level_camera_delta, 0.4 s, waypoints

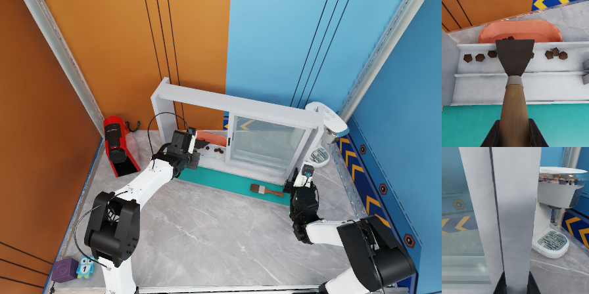R 319 740 474, 24 10 97, 97 0 -24, 17. L -96 761 550, 17 74 65, 96 2 -27, 27. Camera 901, 3 78 62, 100 -3 0

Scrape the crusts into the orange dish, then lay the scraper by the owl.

R497498500502498500483 L496493451508498497473
